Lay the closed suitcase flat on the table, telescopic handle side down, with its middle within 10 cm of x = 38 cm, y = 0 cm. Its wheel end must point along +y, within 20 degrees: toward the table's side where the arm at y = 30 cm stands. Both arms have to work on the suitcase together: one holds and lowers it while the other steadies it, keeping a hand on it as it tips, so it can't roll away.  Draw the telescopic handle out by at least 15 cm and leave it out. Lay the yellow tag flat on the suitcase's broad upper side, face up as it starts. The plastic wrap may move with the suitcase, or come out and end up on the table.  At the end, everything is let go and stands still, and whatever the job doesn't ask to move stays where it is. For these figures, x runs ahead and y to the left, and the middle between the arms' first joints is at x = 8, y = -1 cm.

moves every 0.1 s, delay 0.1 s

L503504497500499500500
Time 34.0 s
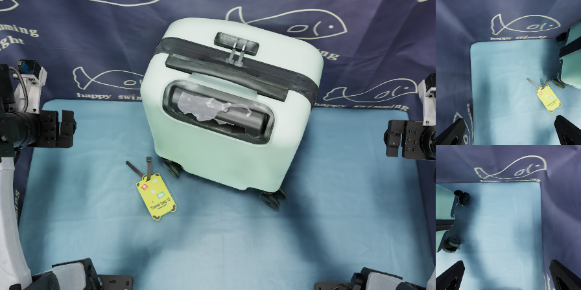C567 R590692336500589546600502497095 L415689340502587550600501494095

L505508495500498500500
L511519488501494500500
L516524482503491501500
L513517485504491501500
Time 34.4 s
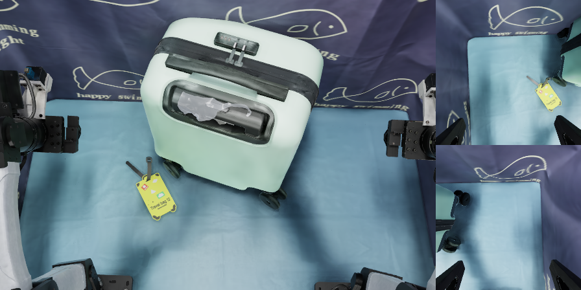C567 R590692336500589546600502497095 L418695338502588547600500496095

L511515487505489501500
L510518489506487501500
L514527485504486500500
L514527483504485500500
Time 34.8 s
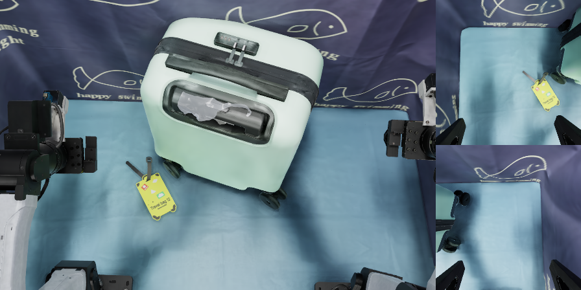C567 R590692336500589546600502497095 L424703331499587549600501501095

L513525484506483501500
L512526485506482501500
L511527485505481501500
L510527486505480500500
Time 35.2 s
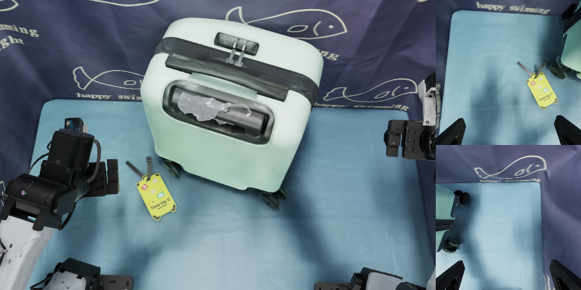C567 R590692336500589546600502497095 L432714324494587549600502508095

L510526487506480500500
L513526489506480501500
L515526492507479501500
L515524495507479501500
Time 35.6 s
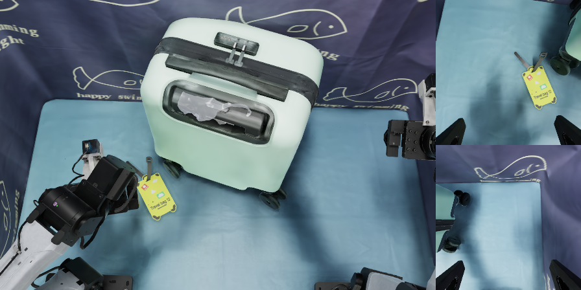C567 R590692336500589546600502497095 L439724318489586550598502518095

L516526499506479501500
L518526502507479501500
L521525503507481500500
L523524504508482500500
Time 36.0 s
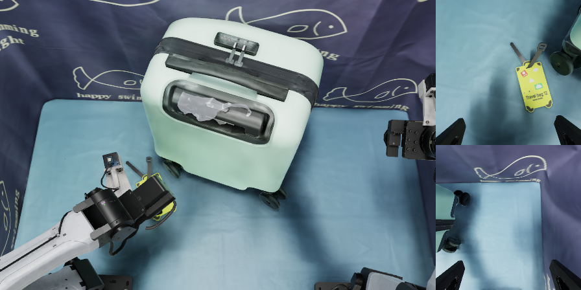C567 R590692336500589546600502497095 L448734316481585548595504531095

L523523504507482500500
L522522504507484500500
L515513504507487500500
L514507505507489499495
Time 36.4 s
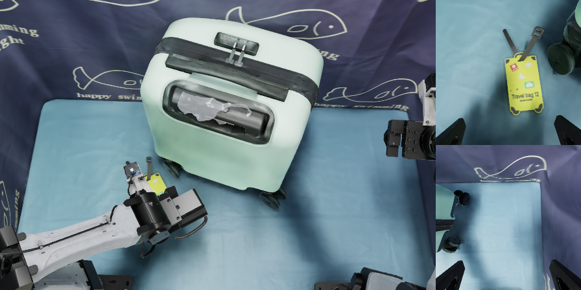C567 R590692336500589546600502497095 L457744316474584547590504543095

L513504506507491499495
L513504505506492501500
L510504504505494502500
L507501504504495502500
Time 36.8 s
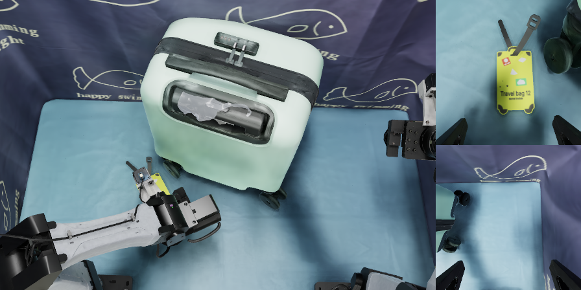C567 R590692336500589546600502497095 L462748316472584547586501550091

L505499504504496502500
L502497504503497502500
L502497503503497503500
L501498502503497504500
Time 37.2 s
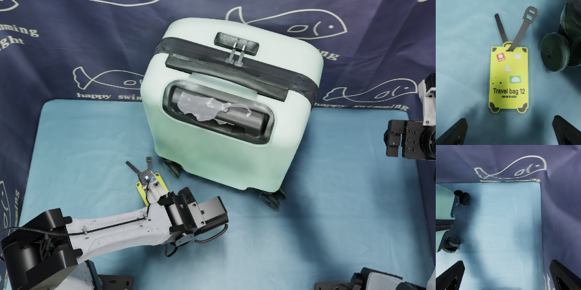C567 R590692336500589546600502497095 L465750316472584547584499554091

L503499502503498504500
L502500502503498504500
L499497502503498504500
L498495503503499504500
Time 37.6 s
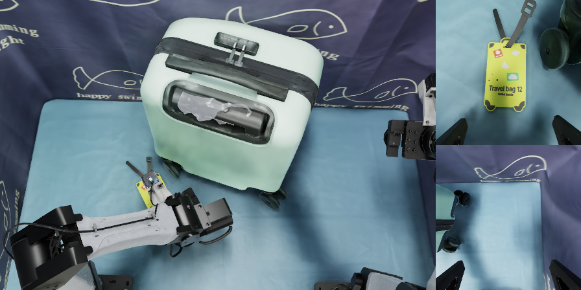C567 R590692336500589546600502497095 L467752316471583547583498555091

L497494503502499504500
L496494502502500504500
L496494502502500504500
L495494502502500505500
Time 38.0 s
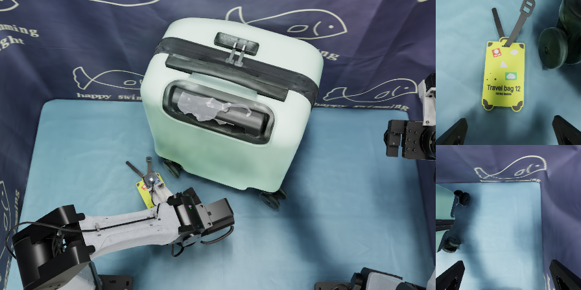C567 R590692336500589546600502497095 L467752316471583547583498556091

L495495501502500504500
L495496500501500504500
L495498499500500503500
L496499499
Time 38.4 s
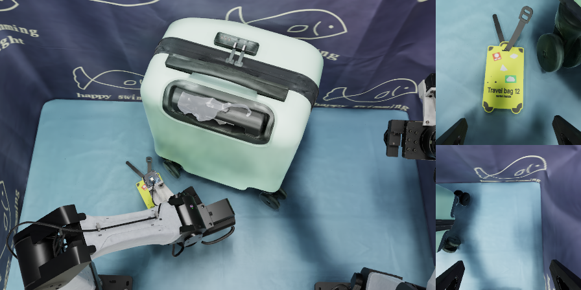C567 R590692336500589546600502497095 L467751317469582549583498556091

hold
hold
hold
hold
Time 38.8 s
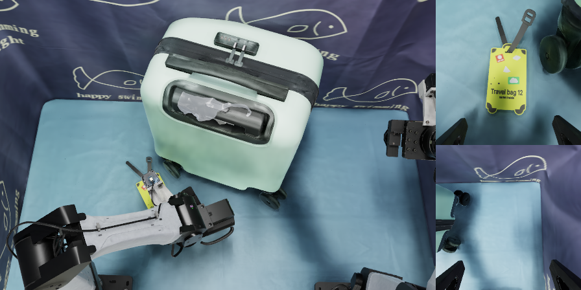C567 R590692336500589546600502497095 L466751317467581549583500556091

L497506505
L492512510
L486523516
L480533521
L486527516
L494523514501504499495
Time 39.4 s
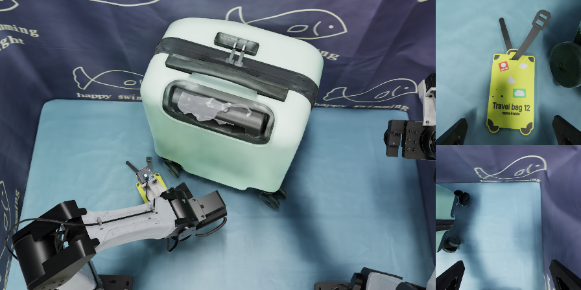C567 R590692336500589546600502497095 L461756321465581547582501558091

L499521513501504498495
L497520511501503499492
L496518510501502499493
L498511506
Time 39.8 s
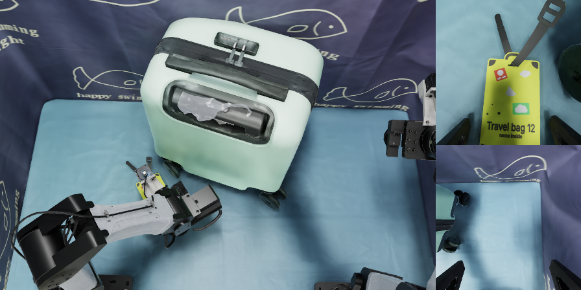C567 R590692336500589546600502497095 L460762324467581548583501556083

L499507504
L498505503500501500495
L497505501500501500495
L496504501500501501492
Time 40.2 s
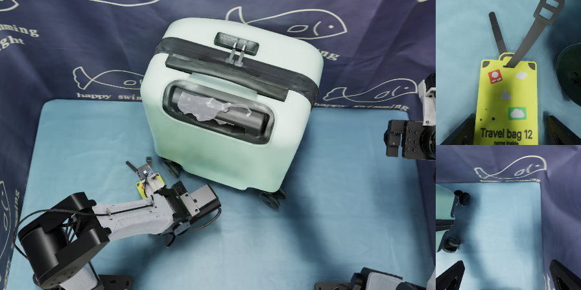C567 R590692336500589546600502497095 L460763325468581549583499555077

L496504501500501500492
L496503500500500500492
L498502500500500500492
L500500500500500500492
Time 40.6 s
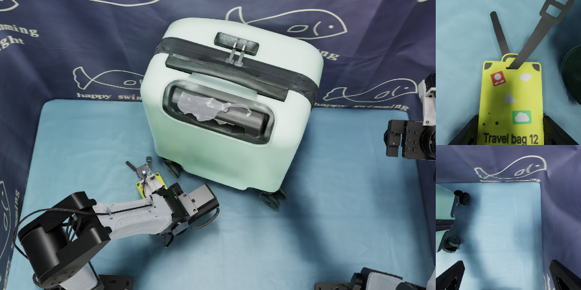C567 R590692336500589546600502497095 L459764325468581549584500555067

L501500500500500500492
L500500500500500500495
L500500500500500500495
L500500500500500500506
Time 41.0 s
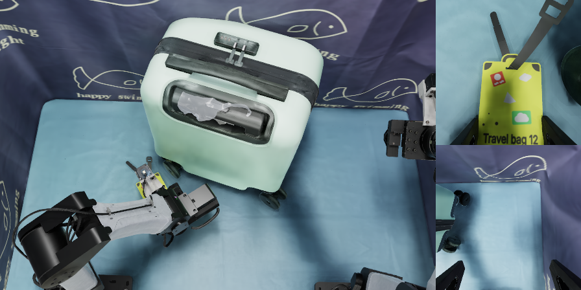C567 R590692336500589546600502497095 L459764325468581549584500555065

hold
L499495497
L497489495
L493477489
L490465484
L489464484
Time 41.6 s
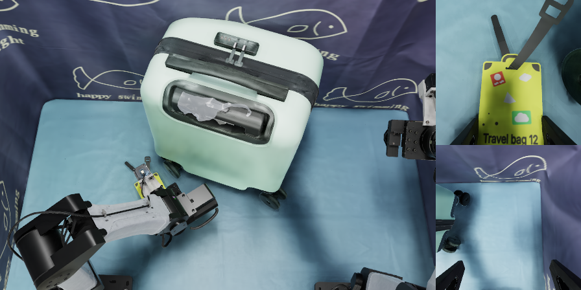C567 R590692336500589546600502497095 L458761324468581549584500555065

L490470484
L493482489
L497488494
L501490498
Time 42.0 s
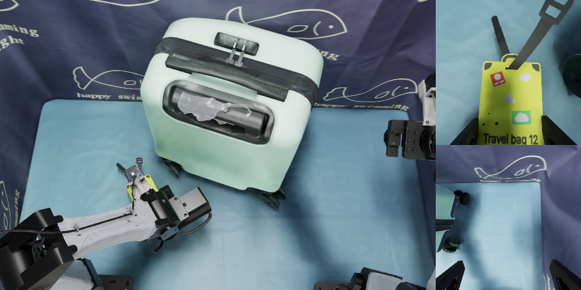C567 R590692336500589546600502497095 L455755321467581548584501555065

L504491500
L505491501
L505491501502499497500
L505492501
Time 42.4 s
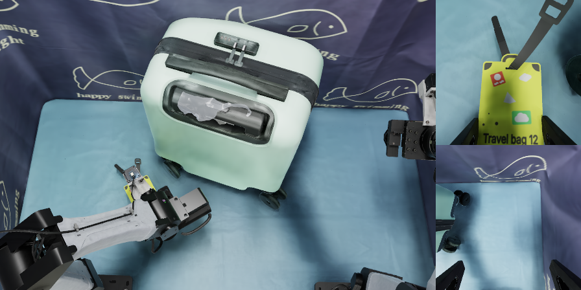C567 R590692336500589546600502497095 L454754320466581548583502555065

L503495500
L501498500
hold
hold
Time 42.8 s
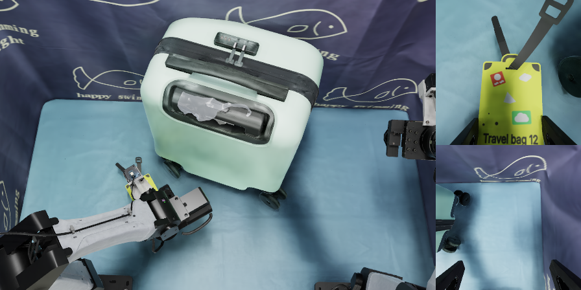C567 R590692336500589546600502497095 L455752320468581549583500556065

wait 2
R498500499502502502500 L490499500500502500500
R495500498503503505500 L481498500
R492499496506506509495 L467498499499504500500
R489495495509507512495 L456501498498505502500
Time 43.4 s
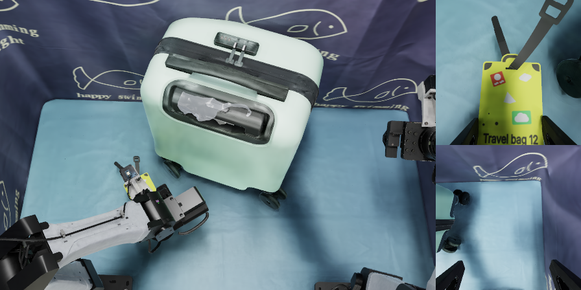C567 R590694335499589546600504495094 L453750320470581550583497555065

R487492494511509513500 L453503498498507503500
R489492498509507511500 L469504498497507503500
R488492499509507512495 L472507503497510503500
R488494500509507513495 L471510508496512502500
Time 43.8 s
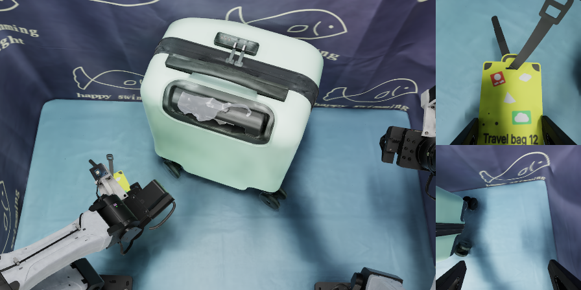C567 R587693333495585553598513488090 L439748321470580552584497554065

R487495498510508515500 L462512511496513502500
R486493497511509515500 L466511517497517501500
R486491498512509515500 L472512524498521500500
R486491499512509515500 L476513529499524500500
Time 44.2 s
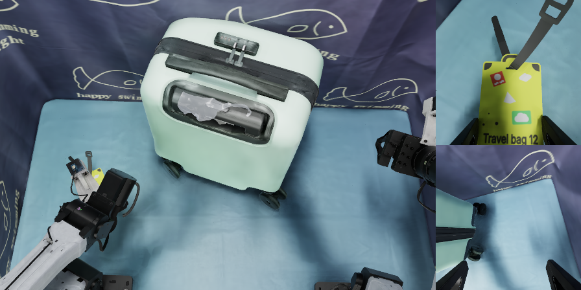C567 R584694331490580559595525482087 L424750323469581550585500552065

R489491502509507512500 L489510526500523500500
R489491502509507512495 L491507530502524499500
R488491502510507513495 L487507533503523499500
R485493499511508515494 L477509534504521498500
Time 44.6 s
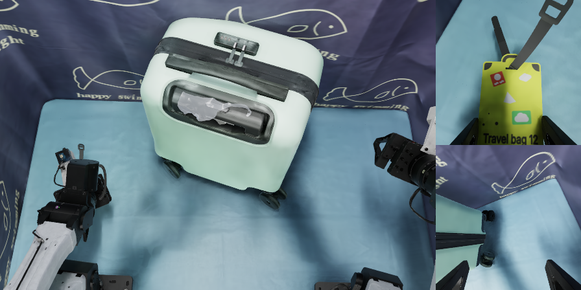C567 R582693330488574566590537475084 L415753329475583550591503541065

R482491496513509517492 L479511534505520499500
R481488497515511519494 L483511535507520499500
R481488497516512521493 L488511533509517499500
R482487498516514522495 L489511531510513500500
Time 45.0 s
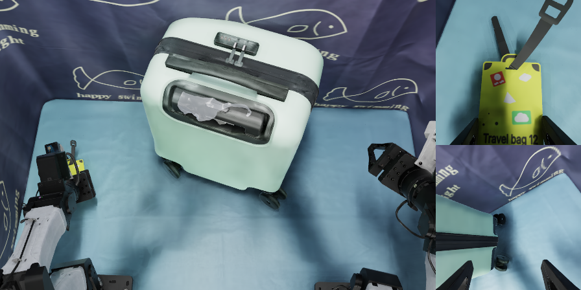C567 R577694327484564575581552472075 L406760333482586547595503532065

R485486498516515522493 L493507528511510500500
R487486500516517522500 L495505523510508500500
R490486500516519523494 L498501518509506500500
R491484499517520523500 L500500513508505500500
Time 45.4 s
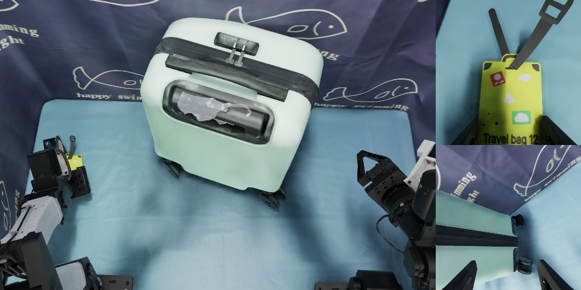C567 R569694323480550584566570474067 L402763338485585551596502527066

R495482499517522523493 L502500510506504500520
R499481500517524524495 L503501508505503499520
R497477498516524525493 L503501506504503499513
R494473496516524525495 L503502505504503499500
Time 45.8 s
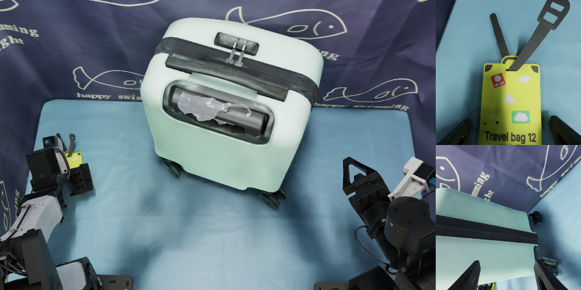C567 R560694321478536591550584478060 L402763340485583553597502525084

R490467493514521523493 L503499503504503499500
R491465494512520521495 L502495501503502499500
R490466495509519519500 L501491499
R500469498508517515500 L501490500
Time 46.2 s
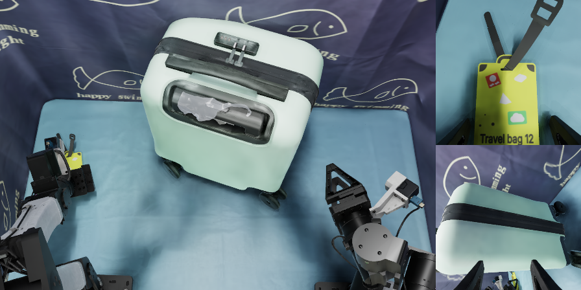C567 R549689317477523595534593485052 L403763340487583555597500523084

R497467495508513516495 L502486496
R491468492508510516495 L502483491
R480465488508507516500 L503479488
R484473492506506512500 L502483491
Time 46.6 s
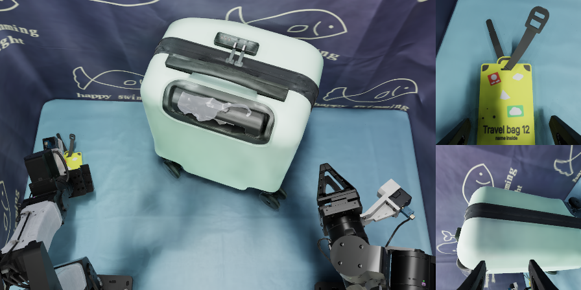C567 R543682314481515597522597489048 L403760339487581557597500523084

R485473492505506513495 L503481491
R483471491505505514495 L503477491
R475466486506503516500 L502468491
R482473490505503512500 L501472495
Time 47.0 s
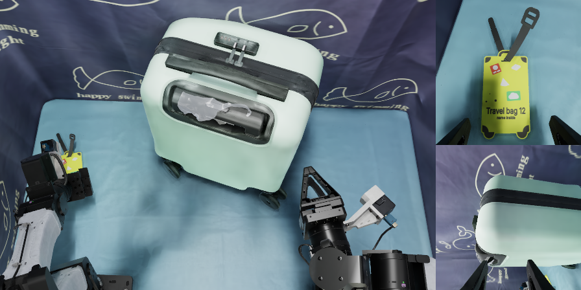C567 R535676311481508598513599494044 L404755335487582556597500523084

R480476497504505510500 L501471493500500500505
R477476503504506508500 L503469489498500499505
R470477505504506507500 L503463489
R466480509503506505500 L502465491
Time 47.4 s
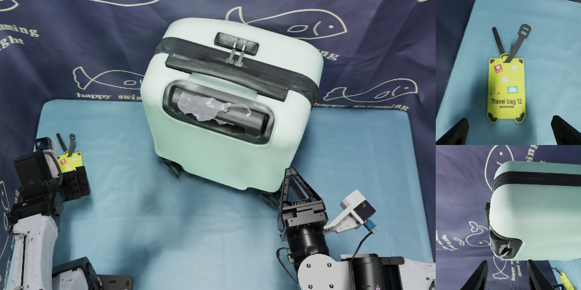C567 R525672310482503598504600498044 L405747333487581557597500523088

R472479513502506505500 L502476492
R478479514501506505500 L503486491
R484481512500505505500 L502488493
R485486509500503503500 L501485497
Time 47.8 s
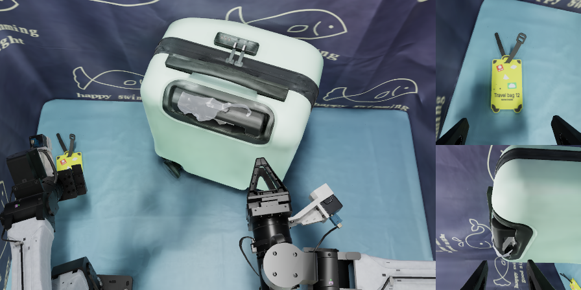C567 R514669313488501599503600500044 L405741331487582556597500523088

R489491507 L500485499
R491493506 L500486501
R492492505500501502500 L499488501
R491491505 L499488502
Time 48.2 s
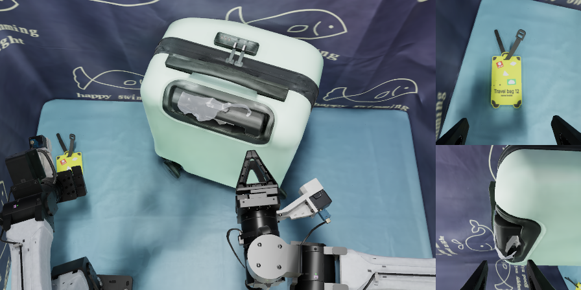C567 R511668316491501600503600499044 L405740330487583554597500523088

R490492505500501502500 L499487503503500501500
R491493505 L499487503503500501500
R491493505 L499489503503500501500
R493493504500501502500 L499494502
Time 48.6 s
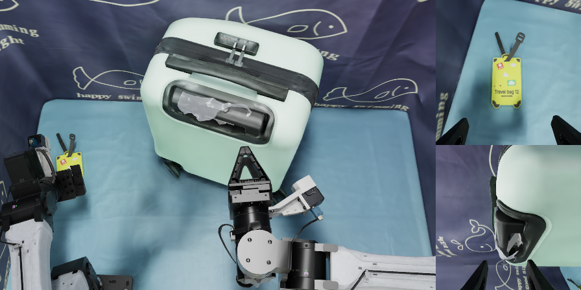C567 R508668317492501600503600499044 L405738330487582556597500523088

R495493503
R497493502
R499494501
R500494501
